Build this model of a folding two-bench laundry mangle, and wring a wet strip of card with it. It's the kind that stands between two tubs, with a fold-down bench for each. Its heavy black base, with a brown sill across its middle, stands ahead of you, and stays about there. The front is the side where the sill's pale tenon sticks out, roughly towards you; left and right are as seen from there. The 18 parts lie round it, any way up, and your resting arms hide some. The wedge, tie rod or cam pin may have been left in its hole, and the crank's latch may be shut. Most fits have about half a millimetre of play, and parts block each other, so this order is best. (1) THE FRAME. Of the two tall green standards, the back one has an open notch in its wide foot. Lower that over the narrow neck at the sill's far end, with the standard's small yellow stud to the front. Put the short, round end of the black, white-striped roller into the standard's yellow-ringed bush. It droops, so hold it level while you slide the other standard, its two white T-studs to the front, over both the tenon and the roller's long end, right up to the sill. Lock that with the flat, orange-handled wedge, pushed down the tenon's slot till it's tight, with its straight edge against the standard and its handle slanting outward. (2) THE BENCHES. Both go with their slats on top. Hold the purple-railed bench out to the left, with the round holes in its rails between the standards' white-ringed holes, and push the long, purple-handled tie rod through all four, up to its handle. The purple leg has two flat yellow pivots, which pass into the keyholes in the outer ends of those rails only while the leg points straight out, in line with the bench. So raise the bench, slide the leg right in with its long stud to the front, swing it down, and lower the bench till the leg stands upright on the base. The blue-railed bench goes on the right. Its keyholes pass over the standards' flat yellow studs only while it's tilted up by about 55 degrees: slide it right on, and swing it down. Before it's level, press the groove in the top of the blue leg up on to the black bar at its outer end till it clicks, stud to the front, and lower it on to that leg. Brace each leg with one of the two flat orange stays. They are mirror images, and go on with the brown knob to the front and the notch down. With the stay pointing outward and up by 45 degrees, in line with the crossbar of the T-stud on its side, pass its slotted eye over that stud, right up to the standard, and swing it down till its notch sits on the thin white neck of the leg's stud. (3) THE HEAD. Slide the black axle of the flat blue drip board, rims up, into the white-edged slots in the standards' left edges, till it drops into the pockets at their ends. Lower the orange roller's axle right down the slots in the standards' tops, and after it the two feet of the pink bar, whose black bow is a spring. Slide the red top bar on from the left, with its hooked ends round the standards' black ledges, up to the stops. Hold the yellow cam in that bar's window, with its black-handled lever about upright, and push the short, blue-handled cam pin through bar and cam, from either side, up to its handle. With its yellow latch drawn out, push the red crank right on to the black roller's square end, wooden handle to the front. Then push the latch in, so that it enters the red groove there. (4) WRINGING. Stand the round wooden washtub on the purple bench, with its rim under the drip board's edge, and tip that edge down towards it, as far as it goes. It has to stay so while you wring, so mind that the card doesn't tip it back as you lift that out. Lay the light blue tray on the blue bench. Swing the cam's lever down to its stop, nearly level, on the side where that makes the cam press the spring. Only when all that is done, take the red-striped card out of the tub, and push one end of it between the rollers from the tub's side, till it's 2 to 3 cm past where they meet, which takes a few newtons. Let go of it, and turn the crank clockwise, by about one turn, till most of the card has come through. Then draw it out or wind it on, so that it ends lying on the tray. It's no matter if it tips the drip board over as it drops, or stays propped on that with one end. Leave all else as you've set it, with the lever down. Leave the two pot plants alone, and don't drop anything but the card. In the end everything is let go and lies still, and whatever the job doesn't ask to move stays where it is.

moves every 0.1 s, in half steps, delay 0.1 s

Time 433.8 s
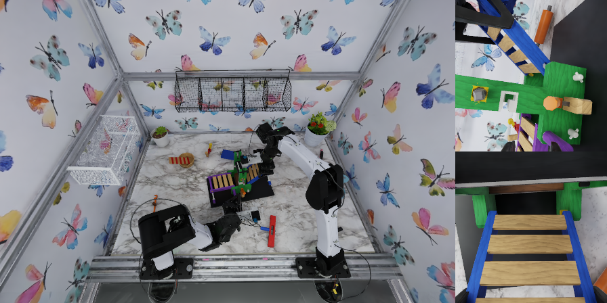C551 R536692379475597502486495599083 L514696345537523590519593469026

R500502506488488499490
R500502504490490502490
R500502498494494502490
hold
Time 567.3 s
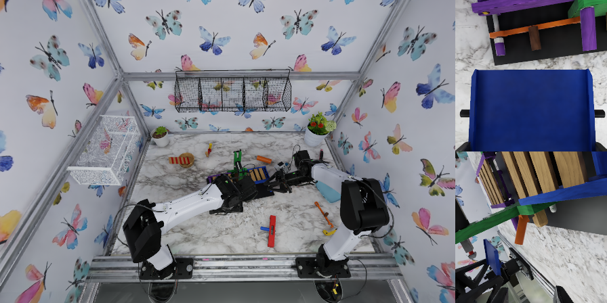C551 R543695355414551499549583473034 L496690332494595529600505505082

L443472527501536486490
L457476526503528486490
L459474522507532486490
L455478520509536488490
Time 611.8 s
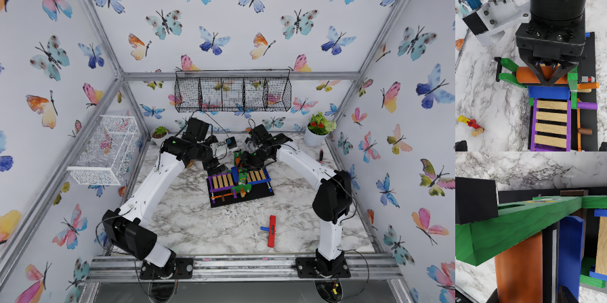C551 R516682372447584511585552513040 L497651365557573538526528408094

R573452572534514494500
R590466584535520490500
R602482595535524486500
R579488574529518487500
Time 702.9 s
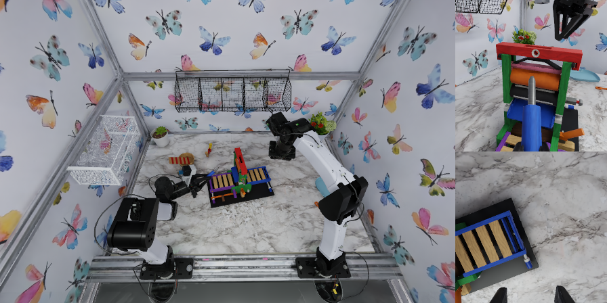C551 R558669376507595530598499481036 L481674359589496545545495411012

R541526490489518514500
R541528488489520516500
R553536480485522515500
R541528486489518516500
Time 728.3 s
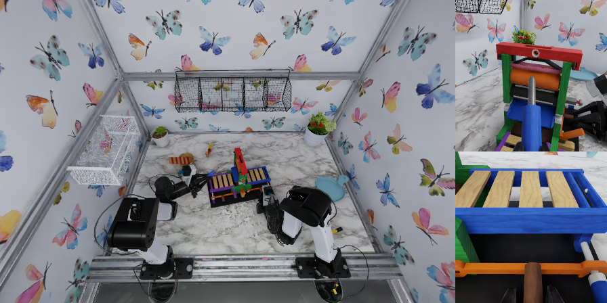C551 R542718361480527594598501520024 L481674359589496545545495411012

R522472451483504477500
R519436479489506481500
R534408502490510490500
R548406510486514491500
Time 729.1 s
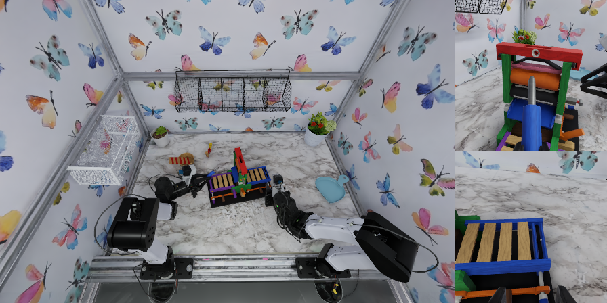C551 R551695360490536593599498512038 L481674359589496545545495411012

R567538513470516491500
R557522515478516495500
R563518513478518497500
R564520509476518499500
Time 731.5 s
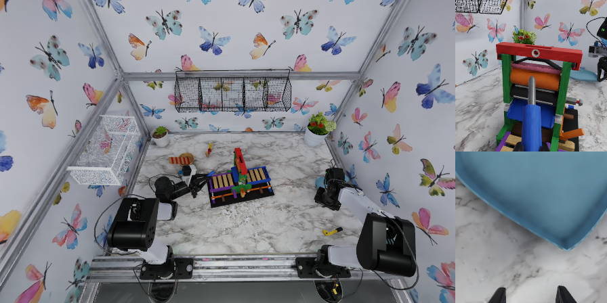C551 R614713343521595524582496443038 L481674359589496545545495411012

R517496427473530525500
R511494426473530527500
R507490426475532527500
R501488426475532529500
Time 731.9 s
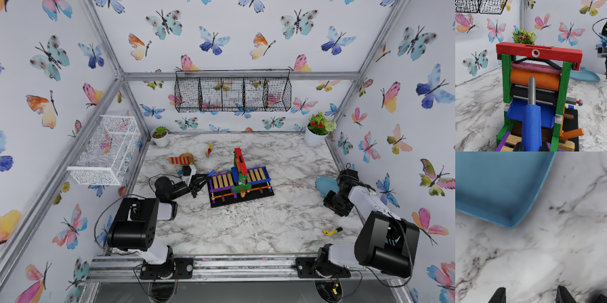C551 R618712334513599511571499429038 L481674359589496545545495411012

R495484426477532529500
R491482428477532529500
R487480429479532531500
R485476433481532531500
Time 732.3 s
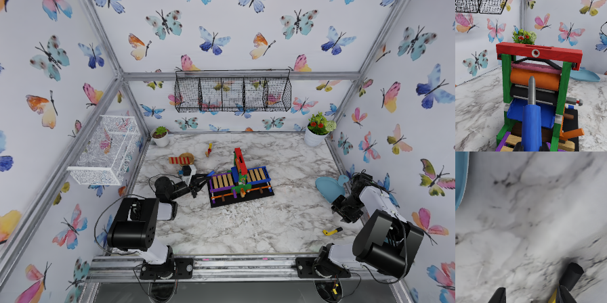C551 R621710325502600501557500418038 L481674359589496545545495411012

R485474437481532529500
R487476445485530527500
R488478453489530524500
R484494463489520520500
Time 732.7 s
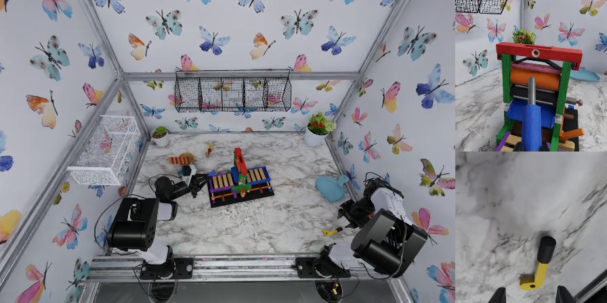C551 R621706318490599497541502409038 L481674359589496545545495411012

R477506473491510514500
R477514481492502510500
R477518481492500510500
R477522481492500508500
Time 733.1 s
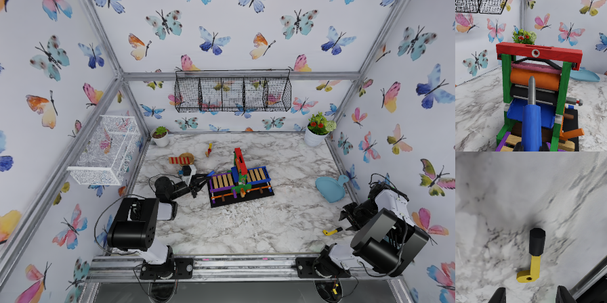C551 R621706316485599497534502406038 L481674359589496545545495411012

R481522483492500508500
R481522483494500506500
R485516485494500506500
R485512487494500504500
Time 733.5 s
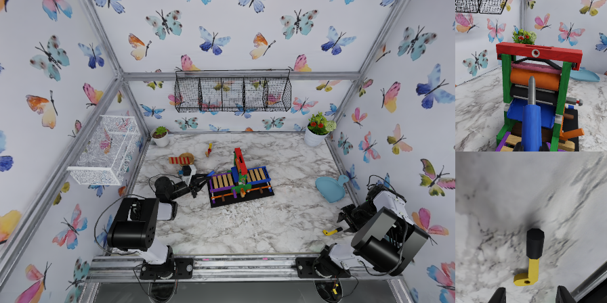C551 R619709315483599496534502406038 L481674359589496545545495411012

R489506487494500504500
R487506487494500504500
R485506485494500506500
R485506485494500506500
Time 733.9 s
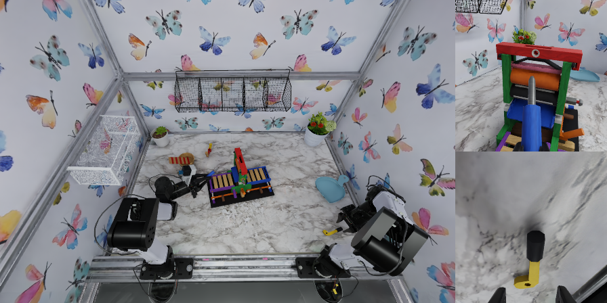C551 R619709315484599496534502406038 L481674359589496545545495411012

R487504487494498504500
R490502490
R492500492
R494500492
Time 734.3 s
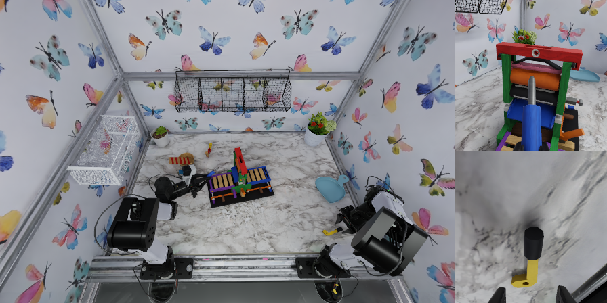C551 R618710314482598495534501406038 L481674359589496545545495411012

R496498494
R498498496
R500498498
hold
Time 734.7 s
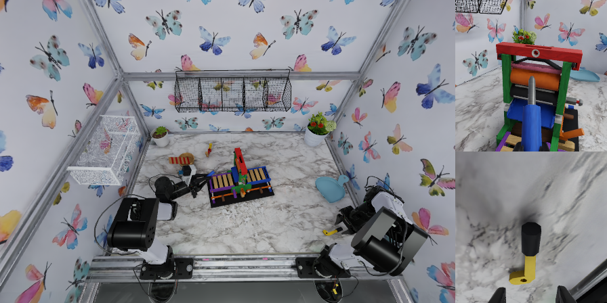C551 R617710313481598493534500406038 L481674359589496545545495411012

hold
hold
R500518502
R498534502
R496548502
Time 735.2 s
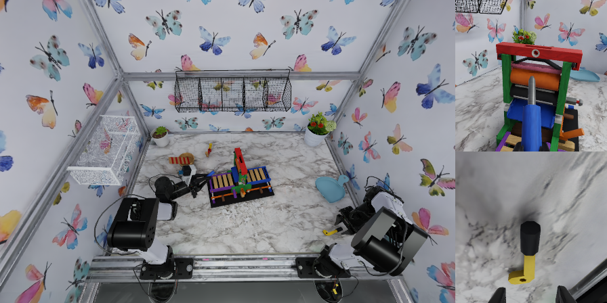C551 R617711313481598493534500406038 L481674359589496545545495411012

R500550506
R506542510506502496500
R509532514506502494500
R511520515506502494500
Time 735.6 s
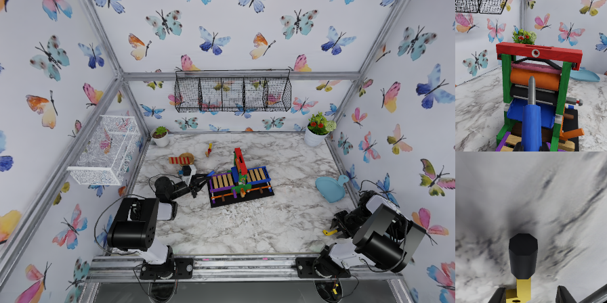C551 R615718311479597491535499406038 L481674359589496545545495411012

R511512513506500494500
R510506510504500496492
R508506508504500496492
R506504508502500498495
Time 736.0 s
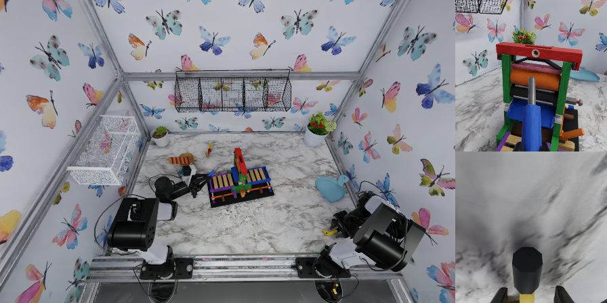C551 R615719312481598492534499406033 L481674359589496545545495411012

R506504508
R504504506
R504502504
R504500504502500498491
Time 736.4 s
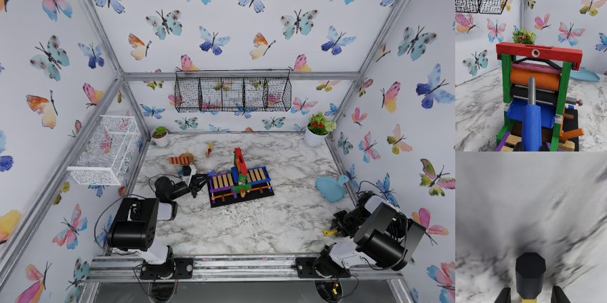C551 R616720313481598493534500406031 L481674359589496545545495411012

R502500502502500498491
R500500500500500500495
hold
hold
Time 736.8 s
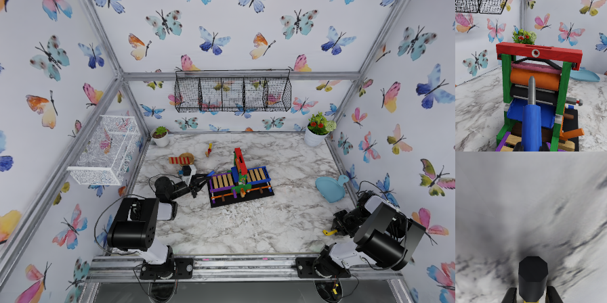C551 R616720313482598494534500406023 L481674359589496545545495411012

hold
R500500498500500500478
R500498498500500500478
R500500500500500500492
R500500500500500500492
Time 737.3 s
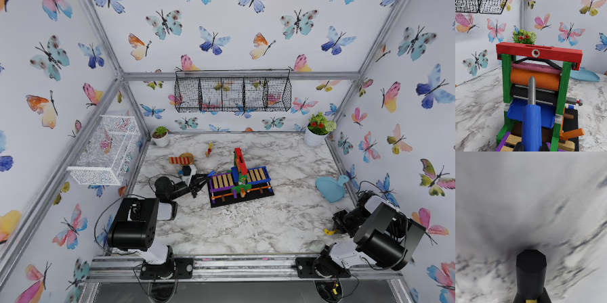C551 R616720313482598494534500406010 L481674359589496545545495411012

R500500500500500500492
R500490498
R500480498
R500466498
R502454500
R504442502
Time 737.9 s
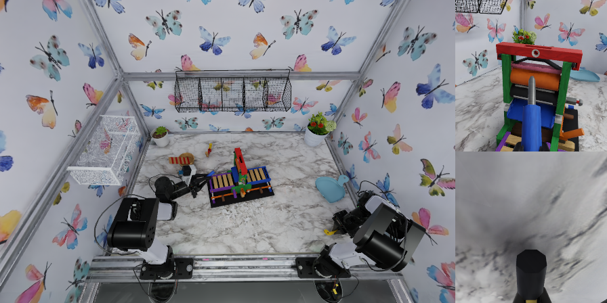C551 R616718313481598493534500406010 L481674359589496545545495411012

R502436500
R498452498
R496470496
R496484494
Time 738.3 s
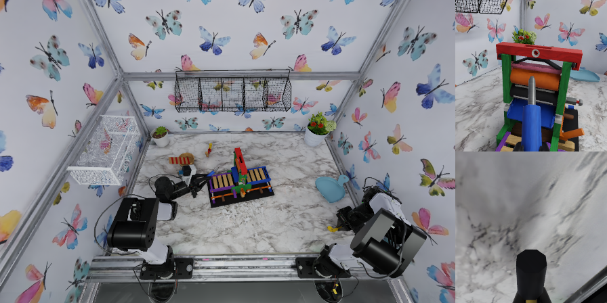C551 R616711313482598494534501406010 L481674359589496545545495411012

R498488496
R502490500
R504490502
R504492504
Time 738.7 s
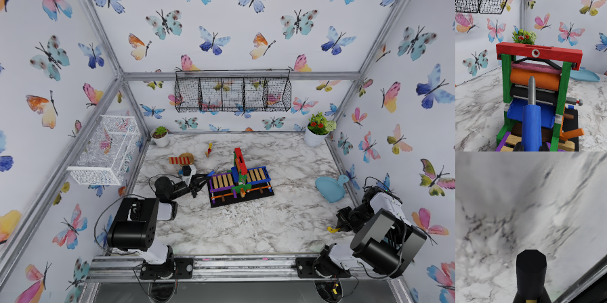C551 R616710312481598493534500406010 L481674359589496545545495411012

R502496502
hold
hold
hold
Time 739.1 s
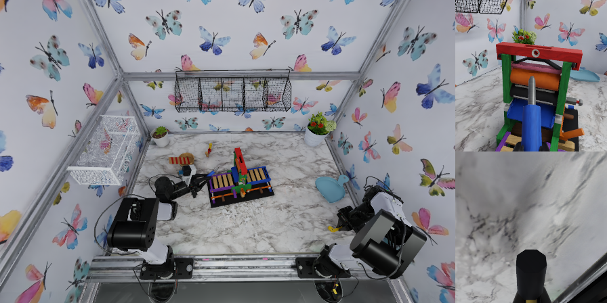C551 R616709313481598493534500406010 L481674359589496545545495411012

hold
R497496522508490504492 L503510512506496510490
R492490542518478507492 L507520526513492523490
R489482566526464509492 L512514539523492531490
R484478581529456511492 L518500547532492538490
R480478589529452513492 L520492543536494542490
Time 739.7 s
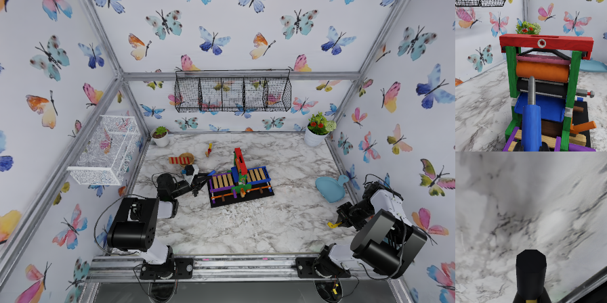C551 R616707318481598499544507410010 L482677362588501547547504412012

R476476591531452513492 L520494539536496544490
R470476591533452514492 L518496533534498546490
R468476591533452514492 L519500529532500546490
R464474590535452514492 L519498521532502548490
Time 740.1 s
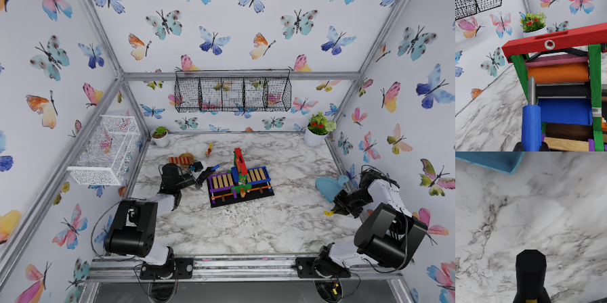C551 R613702331475597507563522425010 L486674369587510549544528415012

R462474592535452514492 L519496515532504548490
R456472590535450514492 L520488509532506546490
R452470590537450514492 L518484507532508544490
R448470588537450514492 L518480501532508542490
